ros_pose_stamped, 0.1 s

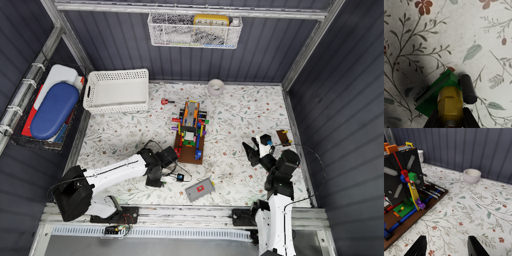R 270 -262 198, 84 49 -24, 50 -87 -1, 44. L 146 123 56, 2 0 -100, -99 13 -2, 26. Camera -100 -15 981, 48 -1 -88, 2 -100 2
right_pose: {position: {x: 0.2699, y: -0.2618, z: 0.1982}, orientation: {x: -0.762, y: -0.200, z: -0.594, w: 0.163}}
right_gripper: {position: 0.0444}
left_pose: {position: {x: 0.1458, y: 0.1233, z: 0.0558}, orientation: {x: -0.661, y: 0.750, z: -0.006, w: 0.007}}
left_gripper: {position: 0.0256}

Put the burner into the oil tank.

right_pose: {position: {x: 0.2701, y: -0.2619, z: 0.1980}, orientation: {x: -0.763, y: -0.199, z: -0.593, w: 0.163}}
right_gripper: {position: 0.0442}
left_gripper: {position: 0.0198}
